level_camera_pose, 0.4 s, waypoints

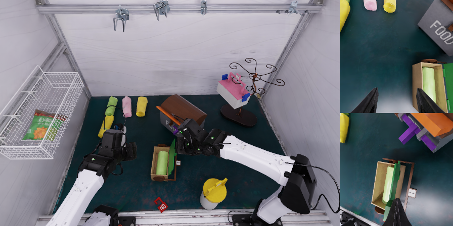R 42 703 404, -41 82 39, 91 40 11, 0. L -180 703 400, 16 73 66, 98 -20 -1, 55. Camera 875, 0 76 65, 100 0 0
R510676351459582539591540511000 L455676350516573566598480499055

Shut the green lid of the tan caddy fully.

R509681353458581541590542512000 L455676350516573566598480499056
